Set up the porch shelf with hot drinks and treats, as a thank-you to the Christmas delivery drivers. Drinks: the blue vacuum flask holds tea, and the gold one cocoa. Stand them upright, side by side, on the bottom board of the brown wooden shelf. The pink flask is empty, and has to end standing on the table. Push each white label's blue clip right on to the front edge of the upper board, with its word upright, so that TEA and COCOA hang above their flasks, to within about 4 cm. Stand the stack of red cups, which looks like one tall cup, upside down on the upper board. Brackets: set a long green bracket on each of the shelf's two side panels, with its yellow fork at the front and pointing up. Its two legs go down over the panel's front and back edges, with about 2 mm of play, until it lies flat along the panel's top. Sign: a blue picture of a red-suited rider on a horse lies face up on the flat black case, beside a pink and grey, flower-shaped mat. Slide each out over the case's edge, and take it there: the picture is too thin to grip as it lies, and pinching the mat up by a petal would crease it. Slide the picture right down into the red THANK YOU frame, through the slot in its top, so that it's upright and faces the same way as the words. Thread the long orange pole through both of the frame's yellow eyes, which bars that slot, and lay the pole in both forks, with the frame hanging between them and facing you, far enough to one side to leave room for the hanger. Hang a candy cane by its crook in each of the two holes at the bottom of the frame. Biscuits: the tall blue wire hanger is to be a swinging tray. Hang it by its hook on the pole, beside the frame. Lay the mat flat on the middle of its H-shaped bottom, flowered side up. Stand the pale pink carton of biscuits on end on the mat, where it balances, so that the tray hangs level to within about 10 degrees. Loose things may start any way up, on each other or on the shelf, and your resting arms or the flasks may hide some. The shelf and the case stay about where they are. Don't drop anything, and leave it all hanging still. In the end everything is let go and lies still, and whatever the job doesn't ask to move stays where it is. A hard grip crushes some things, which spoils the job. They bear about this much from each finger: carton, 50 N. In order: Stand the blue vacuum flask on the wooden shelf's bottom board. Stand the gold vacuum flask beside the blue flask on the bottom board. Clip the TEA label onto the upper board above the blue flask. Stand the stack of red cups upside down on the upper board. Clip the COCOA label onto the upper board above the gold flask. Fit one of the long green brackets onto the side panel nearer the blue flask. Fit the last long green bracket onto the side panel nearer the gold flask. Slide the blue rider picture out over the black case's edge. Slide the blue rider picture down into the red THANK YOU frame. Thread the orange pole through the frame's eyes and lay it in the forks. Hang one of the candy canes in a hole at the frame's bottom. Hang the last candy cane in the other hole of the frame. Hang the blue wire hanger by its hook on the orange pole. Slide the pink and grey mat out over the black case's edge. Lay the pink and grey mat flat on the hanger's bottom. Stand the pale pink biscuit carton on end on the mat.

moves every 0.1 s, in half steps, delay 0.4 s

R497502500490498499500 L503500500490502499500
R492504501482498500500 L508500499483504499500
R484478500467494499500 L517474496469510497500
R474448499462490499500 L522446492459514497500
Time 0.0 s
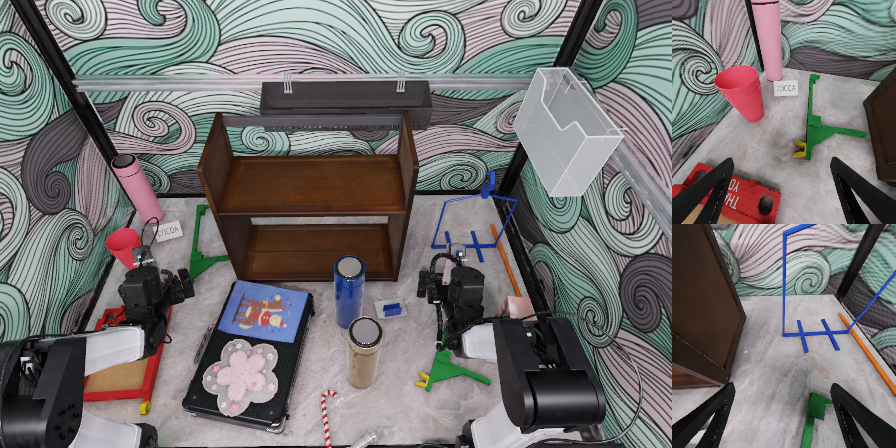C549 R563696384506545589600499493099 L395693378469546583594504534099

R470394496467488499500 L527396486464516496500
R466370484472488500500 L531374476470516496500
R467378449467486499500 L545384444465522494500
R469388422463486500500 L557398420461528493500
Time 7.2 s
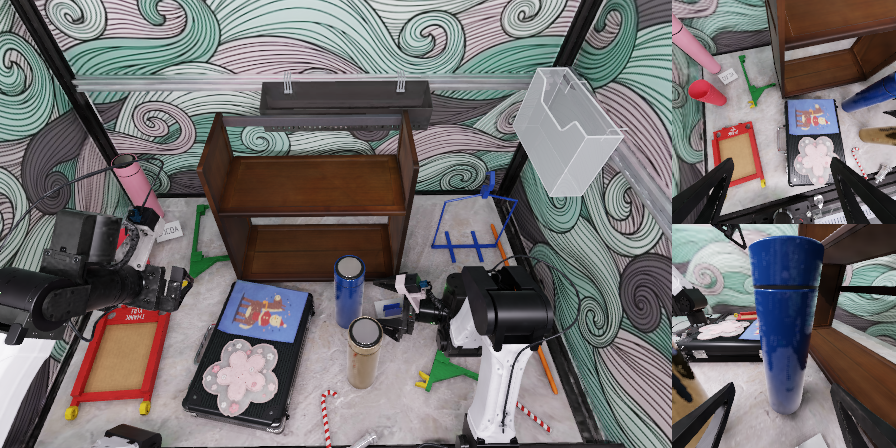C549 R517694361402505519519501598099 L425640342514578561597501478099

R470494520504504501500
R480494517504504501500
R489492517504506501500
R493494515504506501500
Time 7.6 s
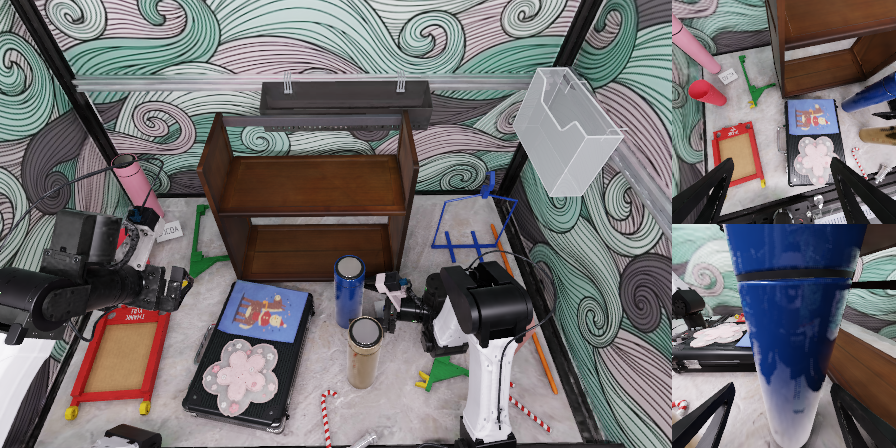C549 R507695362402506517517504598099 L425640343514578561597501478099

R494494513504504501500
R493494512506504500500
R493492512506504500500
R494494510
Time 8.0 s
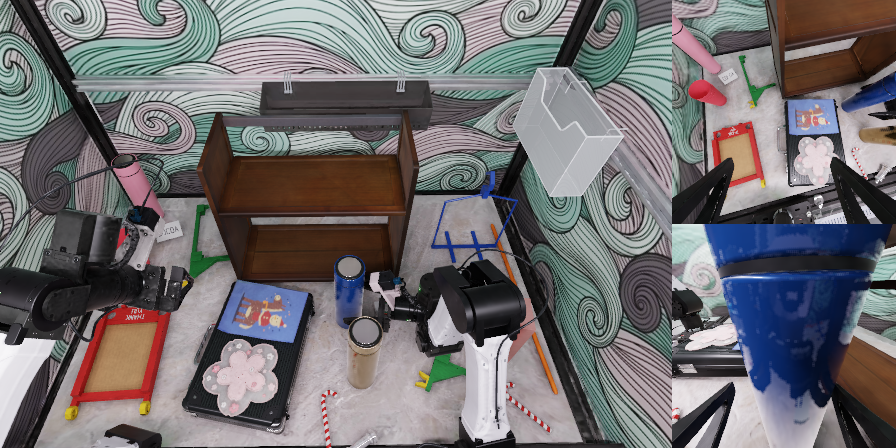C549 R505695362402506517517504598099 L425640343514578561597501478099

R496494507503502500460
R499496504503502500460
R500498503501500498460
R500498500500500500460
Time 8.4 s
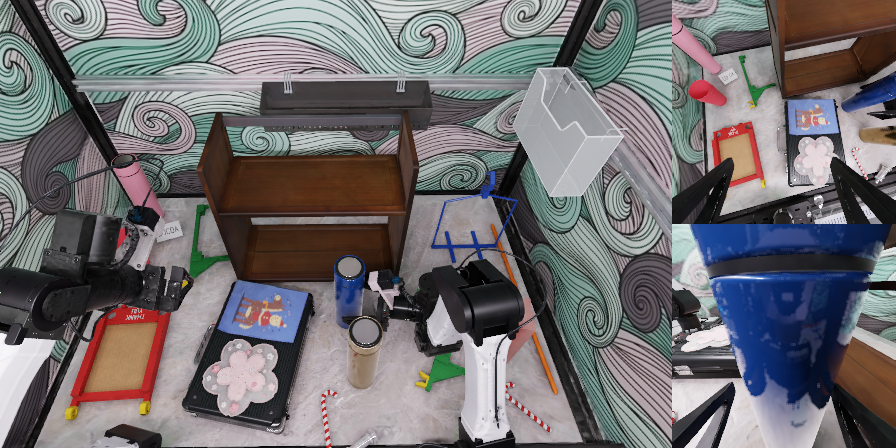C549 R504695363402505518518503598099 L425640343514578561597501478099

R501498498500500500460
R501498498500500500460
hold
hold
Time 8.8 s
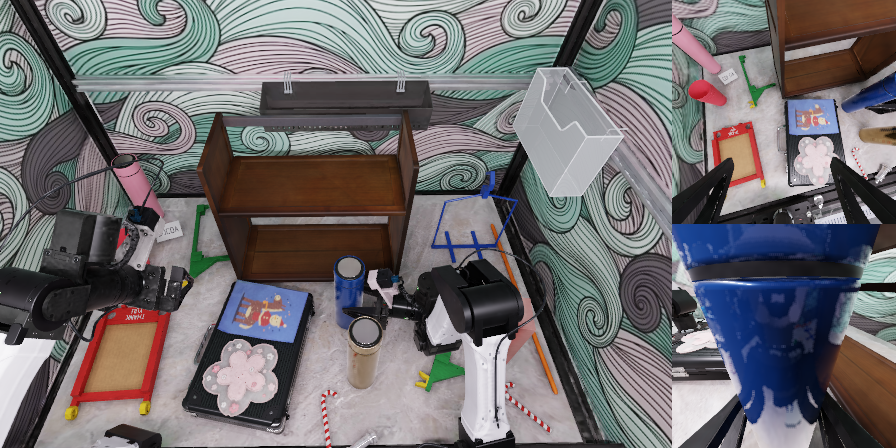C549 R504695364402505519519502598065 L425640343514578561597501478099

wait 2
R500496497
R500494497
R501486496496498499490
R500480494491498498490
R500464500501498496490
R501452508515500494490
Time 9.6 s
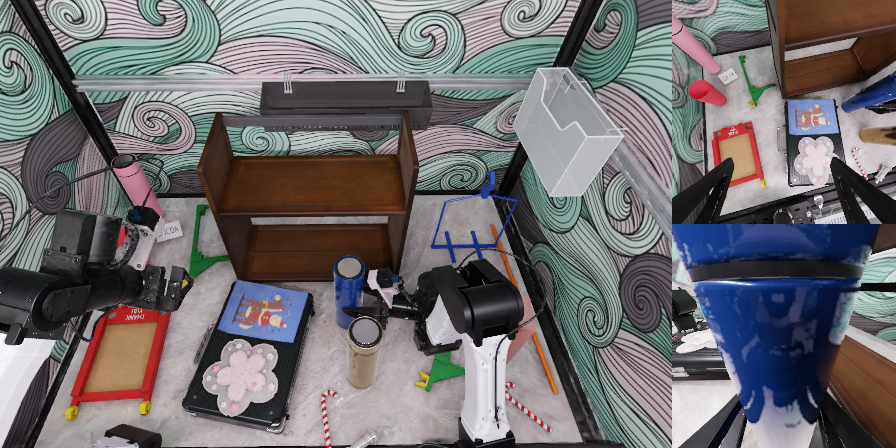C549 R504695364402506519519503598065 L425640343514578561597501478099

R500436534536514491490
R501426558552526488490
R495412574562538492490
R491402579566546496490
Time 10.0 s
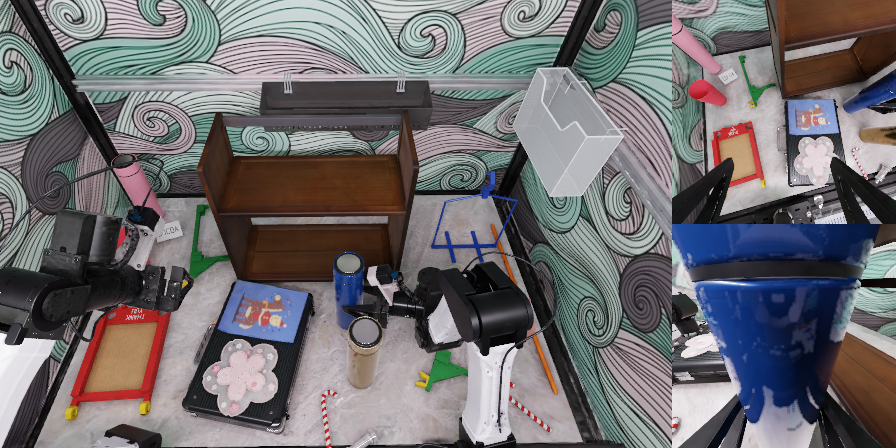C549 R504692364402508519520506598065 L425640343514578561597501478099

R486420567553544503490
R484434557542542509490
R480460543522538514490
R477486533507534516490
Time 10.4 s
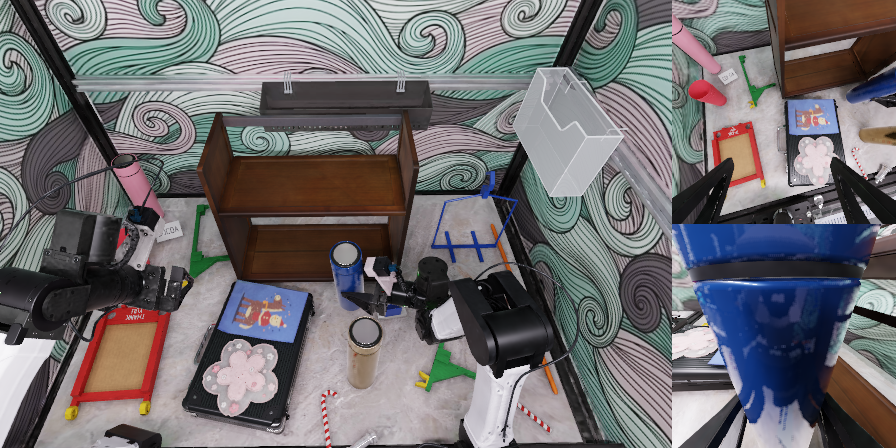C549 R504684370406509532531487594065 L425640343514578561597501478099

R478512520490530518490
R479524509482526519490
R483518504482524521490
R485506503484522523490
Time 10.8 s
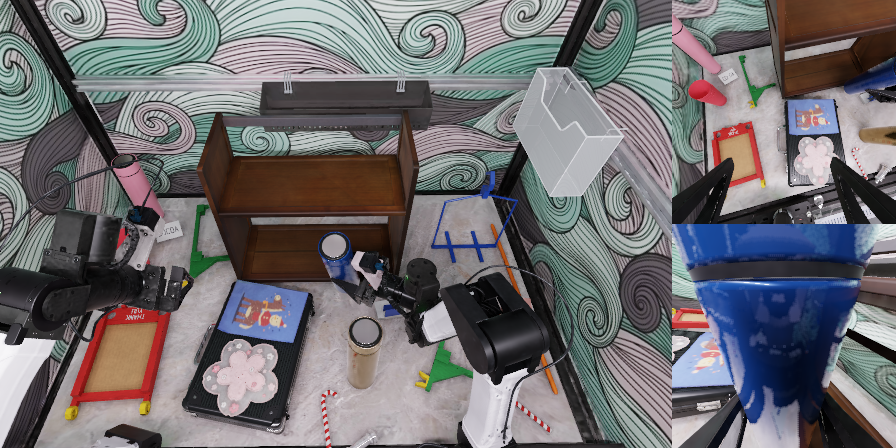C549 R499680376412505548546475585065 L425640343514578561597501478099

R487496503488520524490
R489488501492518525490
R492480504498514524490
R495474506503510521490
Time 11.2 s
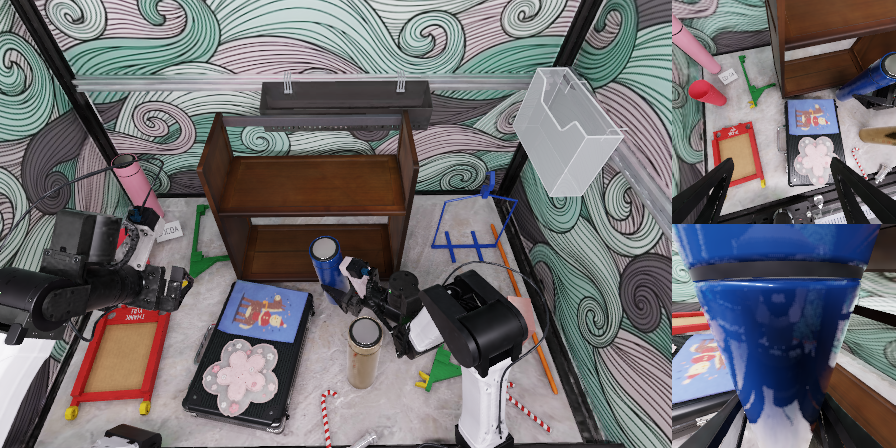C549 R495688375418511556555489583065 L425640343514578561597501478099

R499466507507508519490
R501462508513506516490
R499462507514504514490
R498464506514502514490
